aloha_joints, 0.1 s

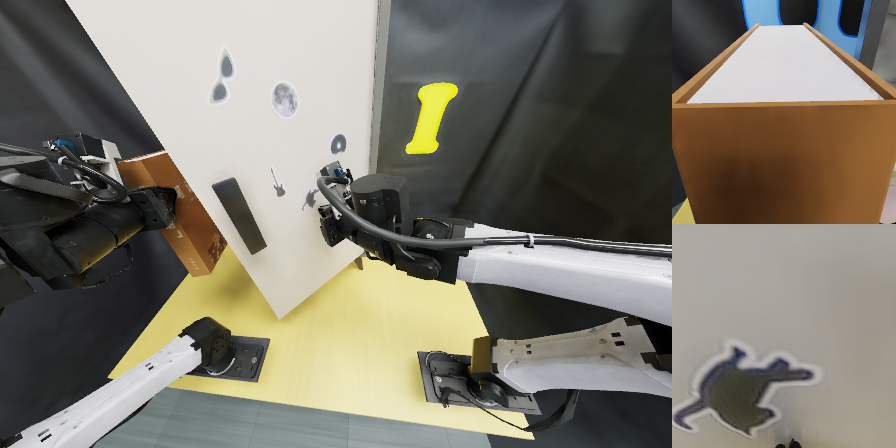R joints 64 73 59 0 21 3, 234 45 443, 70 67 -22, 70 -72 2, 0. L joints -21 30 68 -52 -35 -8, 176 351 524, 94 27 -19, 27 -96 0, 41. Camera -98 -32 707, 73 11 -67, 9 -99 -6
[-0.362, 0.520, 1.183, -0.907, -0.618, -0.135, 0.44, 1.124, 1.277, 1.033, -0.001, 0.358, 0.059, 0.00]

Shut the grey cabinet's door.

[-0.362, 0.520, 1.184, -0.907, -0.618, -0.135, 0.32, 1.137, 1.450, 1.192, 0.016, 0.537, 0.111, 0.00]
